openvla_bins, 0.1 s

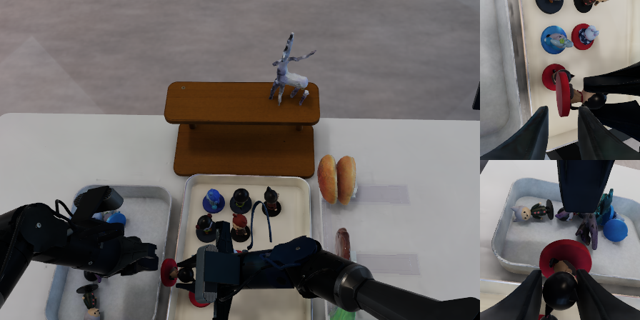R -86 184 764, -82 19 55, 1 -94 34, 24. L -147 158 735, 52 33 78, 85 -18 -49, 21. Camera 866, -4 -53 -85

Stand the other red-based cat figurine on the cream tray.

130 128 129 141 132 124 0 124 129 129 132 127 136 35
